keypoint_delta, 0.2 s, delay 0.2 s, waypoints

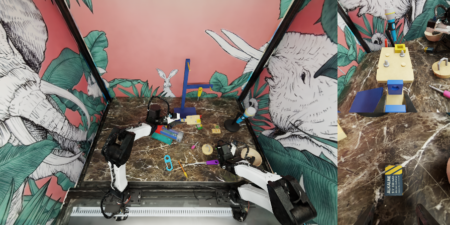R 375 859 345, 42 71 56, 81 -1 -59, 54. L 77 702 494, 98 17 12, 5 35 -94, 20. Camera 886, 0 78 62, 100 0 0

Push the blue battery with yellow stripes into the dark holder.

R501503504503499497495500502 L500501499499493522501506485
